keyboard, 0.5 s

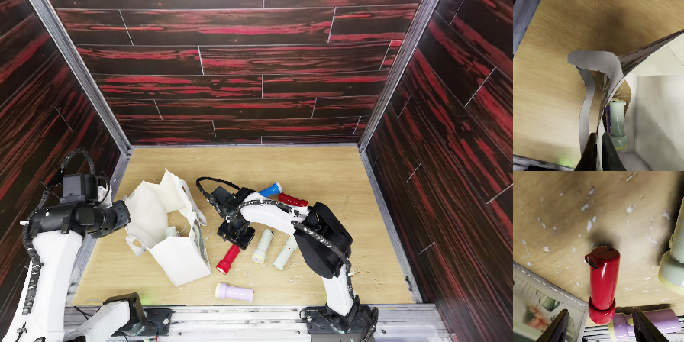R -81 806 337, -18 98 -9, 87 12 -48, 60. L -388 652 348, 2 88 48, 90 -23 37, 4. Camera 886, -1 78 63, 100 1 0

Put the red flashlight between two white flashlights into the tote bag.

R> a1 f1 w1 L> x4
